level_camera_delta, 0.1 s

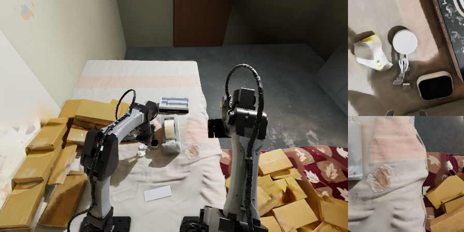R 192 539 370, 1 87 49, 100 -2 1, 93. L -129 773 455, 0 100 0, 31 0 95, 22. Camera 849, 1 78 63, 100 -1 0

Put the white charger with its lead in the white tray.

L498503500500500500499
